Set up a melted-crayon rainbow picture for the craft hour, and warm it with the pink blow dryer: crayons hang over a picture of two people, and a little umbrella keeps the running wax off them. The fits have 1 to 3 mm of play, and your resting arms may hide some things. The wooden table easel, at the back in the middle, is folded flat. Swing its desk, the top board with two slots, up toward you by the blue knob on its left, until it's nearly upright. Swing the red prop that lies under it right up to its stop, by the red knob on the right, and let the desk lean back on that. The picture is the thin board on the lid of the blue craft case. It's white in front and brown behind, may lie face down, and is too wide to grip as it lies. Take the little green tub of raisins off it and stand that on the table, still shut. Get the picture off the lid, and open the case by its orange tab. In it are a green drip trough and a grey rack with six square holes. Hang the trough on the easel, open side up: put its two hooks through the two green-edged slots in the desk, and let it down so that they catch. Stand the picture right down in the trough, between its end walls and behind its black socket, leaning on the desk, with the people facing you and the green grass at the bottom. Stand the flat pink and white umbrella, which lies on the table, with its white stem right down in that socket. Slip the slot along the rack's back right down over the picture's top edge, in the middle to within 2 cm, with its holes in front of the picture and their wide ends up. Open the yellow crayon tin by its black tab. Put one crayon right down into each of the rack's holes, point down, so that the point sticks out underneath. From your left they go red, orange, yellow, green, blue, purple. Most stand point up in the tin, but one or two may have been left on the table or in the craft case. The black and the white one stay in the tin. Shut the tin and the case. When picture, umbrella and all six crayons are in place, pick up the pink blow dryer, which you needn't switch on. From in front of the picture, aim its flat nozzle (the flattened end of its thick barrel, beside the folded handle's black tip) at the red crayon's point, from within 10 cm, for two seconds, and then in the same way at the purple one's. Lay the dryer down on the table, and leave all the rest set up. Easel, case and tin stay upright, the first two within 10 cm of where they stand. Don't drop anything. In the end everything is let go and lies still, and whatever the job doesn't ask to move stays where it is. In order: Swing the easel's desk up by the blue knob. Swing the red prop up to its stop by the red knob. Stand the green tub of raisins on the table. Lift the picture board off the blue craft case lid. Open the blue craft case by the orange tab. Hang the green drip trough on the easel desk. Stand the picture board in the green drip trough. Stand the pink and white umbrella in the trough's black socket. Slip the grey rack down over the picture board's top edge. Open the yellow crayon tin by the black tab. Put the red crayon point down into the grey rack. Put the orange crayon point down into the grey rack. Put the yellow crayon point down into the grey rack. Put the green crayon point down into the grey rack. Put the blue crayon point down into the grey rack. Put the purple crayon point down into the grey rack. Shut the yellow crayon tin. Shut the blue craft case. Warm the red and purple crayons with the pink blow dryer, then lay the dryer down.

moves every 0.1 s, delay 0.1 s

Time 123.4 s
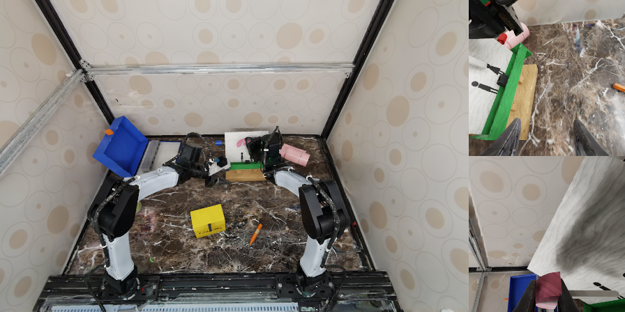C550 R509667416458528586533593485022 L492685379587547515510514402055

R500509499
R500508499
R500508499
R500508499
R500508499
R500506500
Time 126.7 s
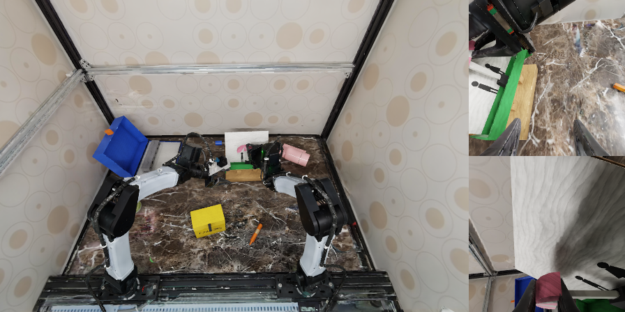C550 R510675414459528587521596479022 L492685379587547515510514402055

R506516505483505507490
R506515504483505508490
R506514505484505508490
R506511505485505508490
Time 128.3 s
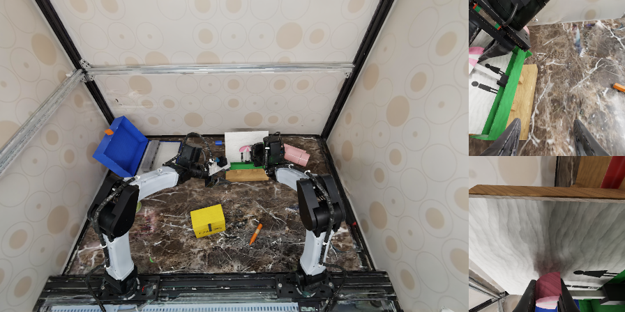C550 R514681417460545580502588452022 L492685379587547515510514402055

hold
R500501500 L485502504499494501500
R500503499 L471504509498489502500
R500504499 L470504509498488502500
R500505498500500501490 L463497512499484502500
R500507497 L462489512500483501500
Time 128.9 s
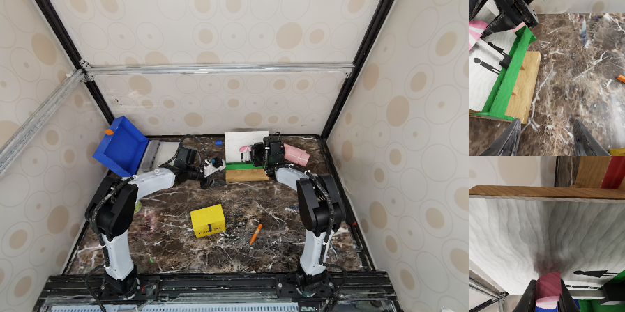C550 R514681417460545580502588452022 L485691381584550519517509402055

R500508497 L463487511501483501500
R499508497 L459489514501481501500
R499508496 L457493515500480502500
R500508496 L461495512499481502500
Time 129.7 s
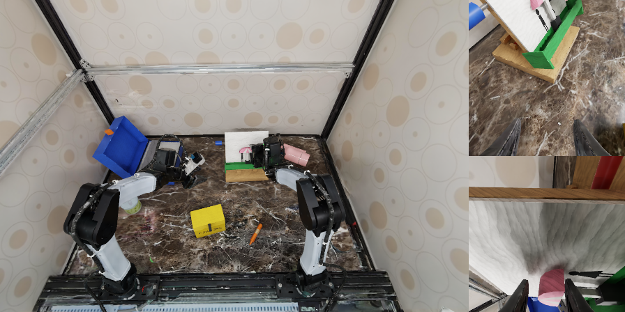C550 R514683416460545580501588452038 L461692387571556542548505413055

R500502499 L457495513500479501500
R500502499 L460495511500481501500
R504499493 L458495512500480502500
R508494486 L456493513501480501500
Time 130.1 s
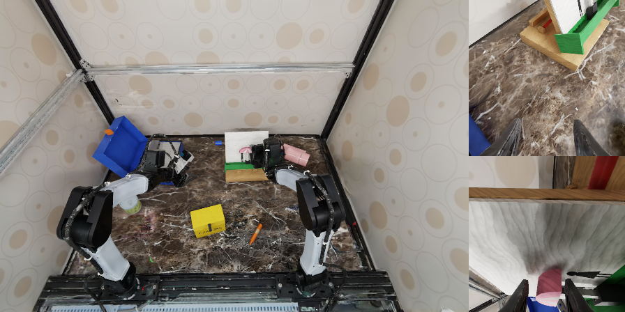C550 R514683416460544580501588452038 L449694391561559552563502423055

R508491484 L459494510501481501500
R509480480 L457494511501480501500
R511477478500500499500 L456494511501479501500
R511477479 L460493511501481501500
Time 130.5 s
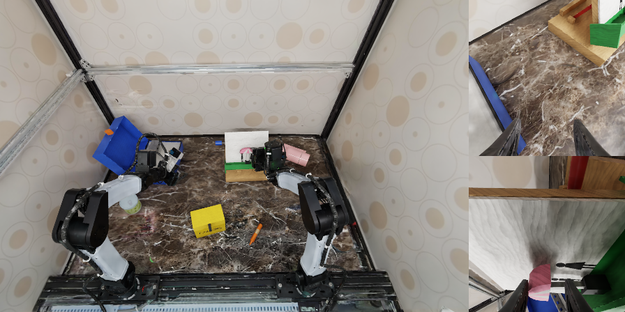C550 R515683412461545580501587451038 L437695394551562560576501435055

R511468479499499495500 L457493511501480501500
R510462478498499491500 L455493511501479501500
R509463479498499489500 L458493511501481501500
R510455480498499486500 L456494511501480502500
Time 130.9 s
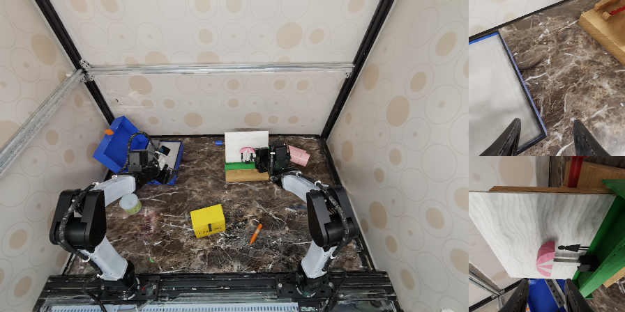C550 R518677406462548579503586449038 L424696398539564567587500450055

R512452480498499484500 L455495512501480502500
R511455479497498484500 L457494512501480501500
R510460478497498485500 L455495514501480501500
R509468479496498486500 L457496515501480501500
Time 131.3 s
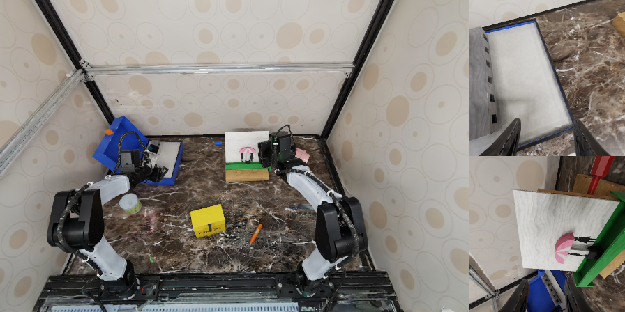C550 R521664403467552579513585449038 L412697400526566571594500466055

R508475480496498487500 L459498514501482501500
R506478483497498489500 L467499511501485501500
R505482485498499492500 L472498510502487501500
R504483488500499495500 L476495510502489502500
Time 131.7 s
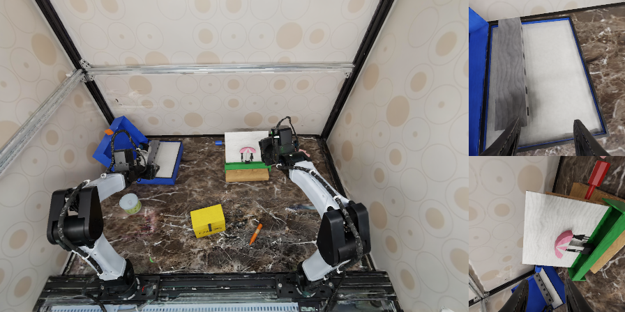C550 R522660400472559576521581445038 L401698402515567573598499480055

R503484490501499496500 L477494510503490502500
R502482492502499497500 L479494509503491502500
R502480493503499498500 L481495508502491501500
R502479494504499498500 L483496508502492501500
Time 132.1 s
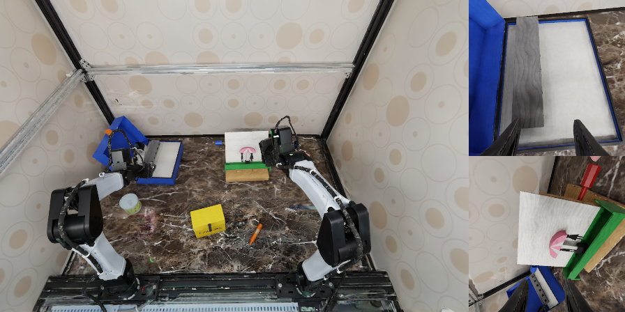C550 R523661398473562574523579443038 L396698403509567573599500488055

R501480495504499499500 L483495508502492501500
R500486497503499499500 L483495507502493502500
R500496499 L485495506502494502500
R500504500 L488495506502495502500
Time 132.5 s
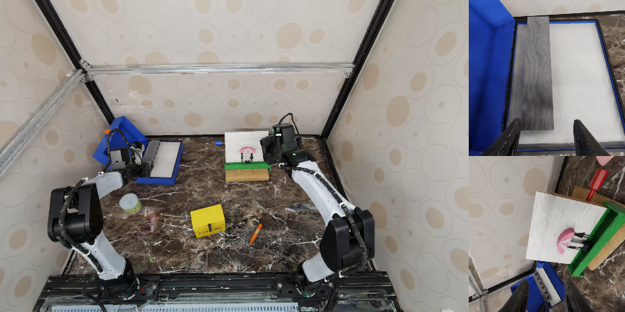C550 R523654397473558577524581447038 L393698404506567574600500491055

R500506501 L491496505502496501500
R500505501 L492496504502496501500
R500504501 L492496504502496501500
R500504501 L493495504502496501500
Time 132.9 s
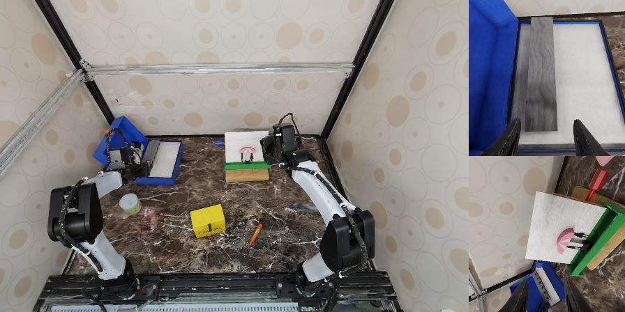C550 R523655397473559576525581447038 L392698405506567574600500493055

R500504501 L494495504502497501500
R500504501 L495496504502498501500
R500504501 L497497503
R500504501 L499499501
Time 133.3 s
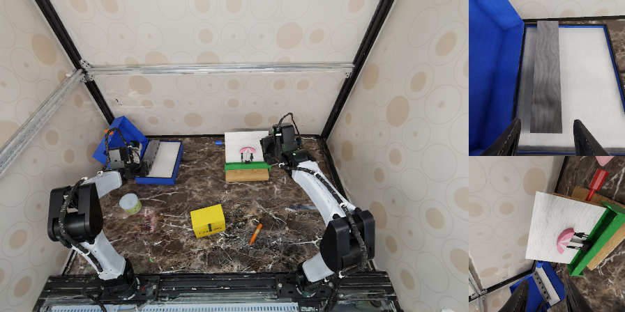C550 R523655397473559576525581447038 L391697406503566575600500495055

R500504501
R500504501
R500503501
hold
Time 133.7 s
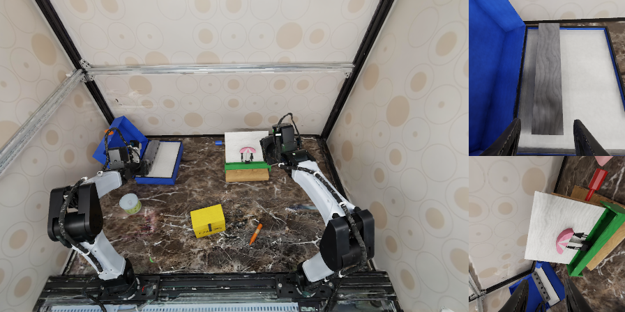C550 R523655397473559576525581446038 L391697406503566575600501496055

hold
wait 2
L501508508
L503515516
L503519520
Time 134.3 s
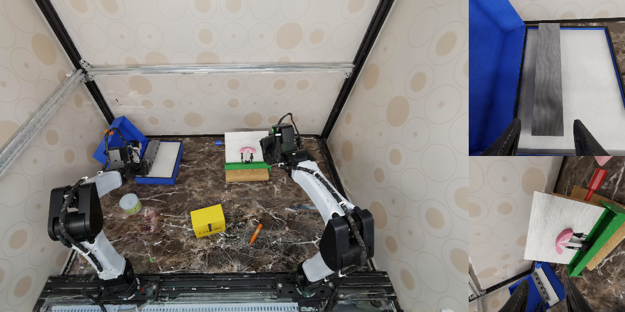C550 R523655397473559576525580446038 L390698407503566575600501496055

L501517520
L503511519
L503507520
L503503515
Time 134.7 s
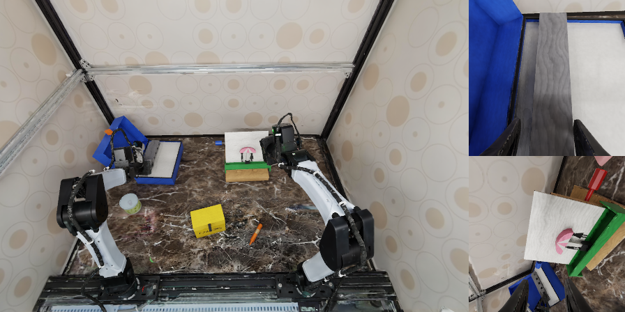C550 R523656397473559576525580446038 L390705412502567574600500496055

L503501508
L503499503
L503497503
L504497502501500500492
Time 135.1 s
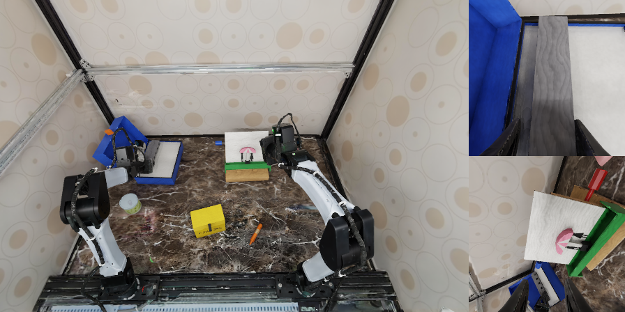C550 R523656397473559576525581446038 L390706415502566575600501496055

L504498502501500500492
L503498502501501500484
L501499501500501500484
L500499501500500500484
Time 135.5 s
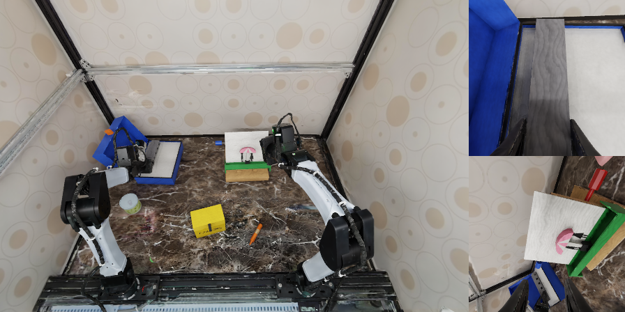C550 R523656397473559576525581446038 L391706415503566575600501496041

L499499500500500500484
L499500500500500500492
L500500500500500500492
L500500500500500500492
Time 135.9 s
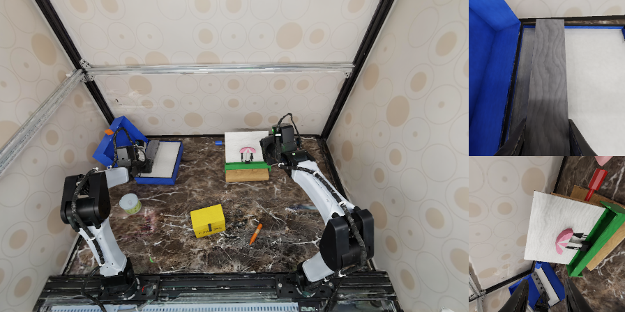C550 R523656397473559576525581446038 L391706415502566575600501496039

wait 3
L500487500
L500475500
L500462499
L500452498
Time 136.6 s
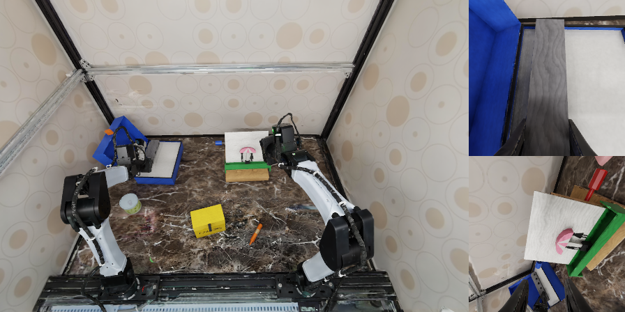C550 R523656397473559576525581446038 L391705416502567574600501496039

L508444497503504502490
L516440499504507504490
L529449499505512506490
L539459499505517508490
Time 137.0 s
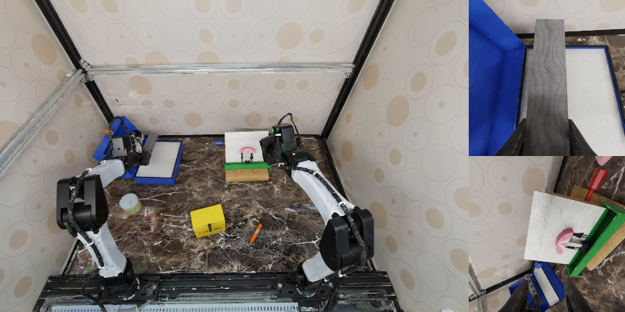C550 R523656397473559576525581446038 L392692417503566575600502494039

L536471497504516508490
L536472498505517508490
L537467500507518509490
L533464501508517507490
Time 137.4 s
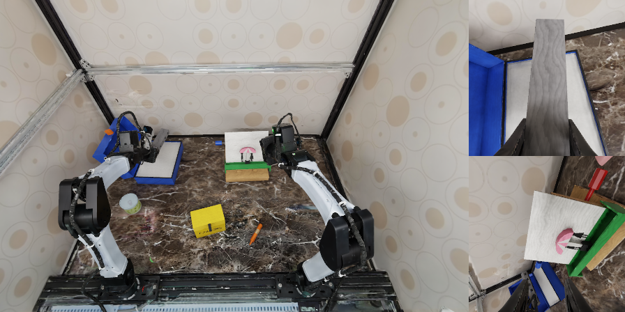C550 R523656397473559576525581446038 L404687418510565575597511477039

L537460502510518508490
L539459502510519508490
L535461500510517507490
L539460501510518507490
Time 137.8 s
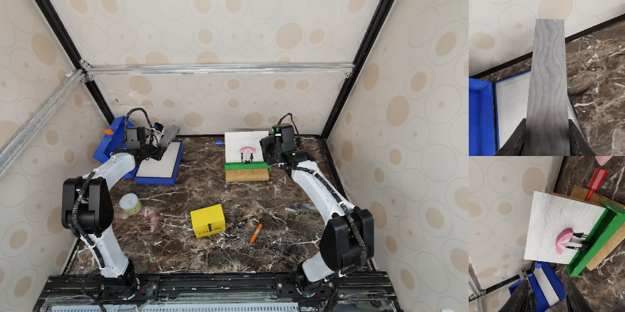C550 R523656397473559576525581446038 L414682420517563576592518464039

L540462500510519507490
L535464500510517507490
L538466500510518507490
L540469500510519508490
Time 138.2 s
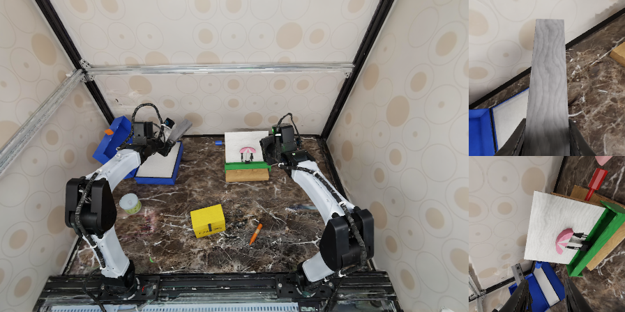C550 R523656397473559576525581446038 L425674421525558577583528452039

L536473500509517507490
L539476501509518507490
L541482501509518508490
L536488501507516507490
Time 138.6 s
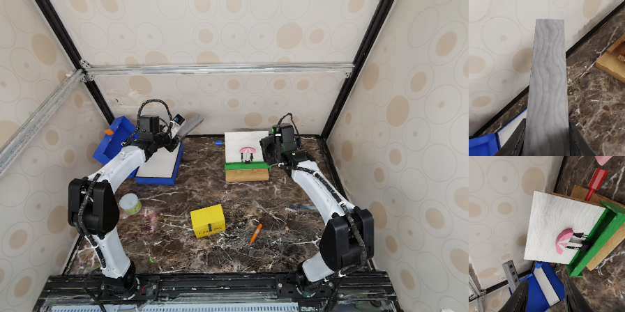C550 R523656397473559576525581446038 L436665423533553578573539443039

L540490501507517507490
L542489502508518508490
L536490502508516507490
L539489502509517507490
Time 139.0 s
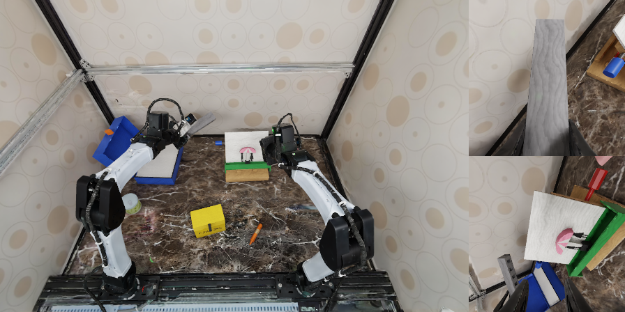C550 R523656397473559576525581446038 L448662424541550576560548436039

L542490502509518507490
L537490502509516506490
L541491501509517507490
L543492500510517508490
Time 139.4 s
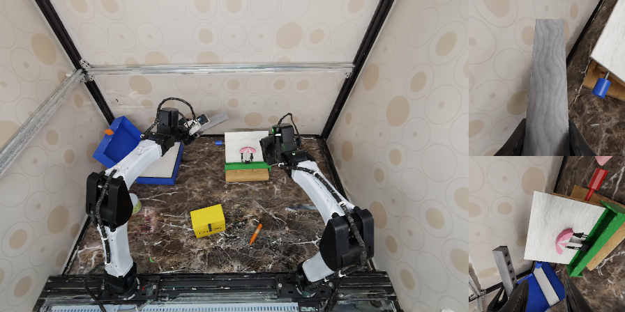C550 R523656397473559576525581446038 L461659426550547573545558432039

L538491502510515506490
L540493500510516506490
L542493501511517507490
L537493502511515506490
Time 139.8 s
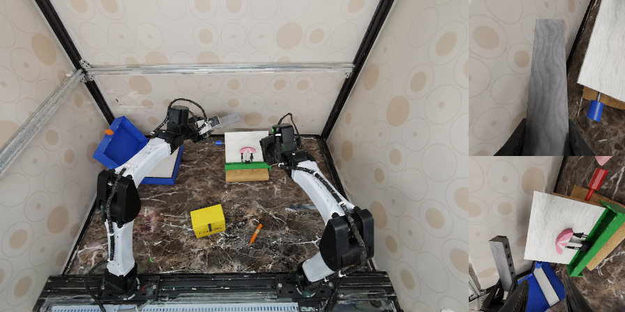C550 R523656397473559576525581446038 L472657427556543571533567433039

L541493501511516506490
L543494499511517507490
L539493500511515506490
L538496499510515506490
